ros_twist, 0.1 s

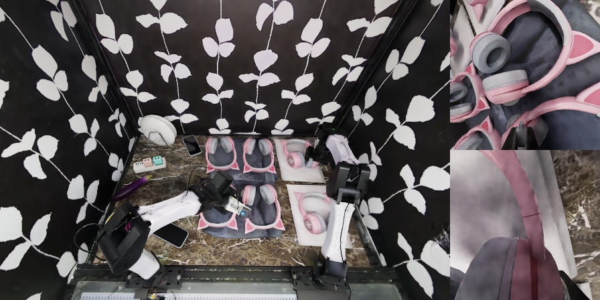R 500 -403 74, 17 -7 -98, -33 -94 1, 57. L 263 7 120, 31 -54 -78, -69 44 -57, 10. Camera -109 58 897, 64 -1 -77, 0 -100 2

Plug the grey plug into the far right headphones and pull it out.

right_twist: {linear: {x: 0.003, y: -0.004, z: 0.001}, angular: {x: 0.00, y: 0.00, z: 0.00}}
right_gripper: {position: 0.017}
left_twist: {linear: {x: -0.040, y: 0.136, z: -0.019}, angular: {x: 0.26, y: 0.23, z: 0.33}}
left_gripper: {position: 0.000}
